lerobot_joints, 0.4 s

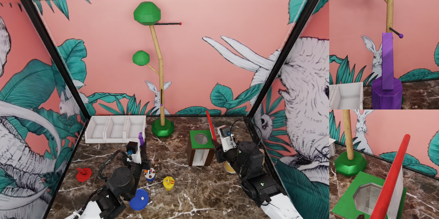R joints 17 58 51 -10 2 -10, 349 -200 298, 92 25 -31, 31 -94 17, 41. L joints -47 62 39 26 -38 1, 314 113 322, 98 -17 3, -17 -98 1, 18. Camera -48 15 882, 70 1 -71, 0 -100 -1
{"right_j1.pos": 17.4, "right_j2.pos": 57.9, "right_j3.pos": 50.6, "right_j4.pos": -10.1, "right_j5.pos": 2.1, "right_j6.pos": -10.0, "right_grip.pos": 45, "left_j1.pos": -47.2, "left_j2.pos": 62.1, "left_j3.pos": 38.7, "left_j4.pos": 25.9, "left_j5.pos": -37.6, "left_j6.pos": 0.8, "left_grip.pos": 19}

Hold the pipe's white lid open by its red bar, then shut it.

{"right_j1.pos": 17.4, "right_j2.pos": 57.9, "right_j3.pos": 50.6, "right_j4.pos": -10.1, "right_j5.pos": 2.1, "right_j6.pos": -10.0, "right_grip.pos": 44, "left_j1.pos": -43.8, "left_j2.pos": 58.9, "left_j3.pos": 37.8, "left_j4.pos": 22.7, "left_j5.pos": -34.1, "left_j6.pos": 0.6, "left_grip.pos": 0}
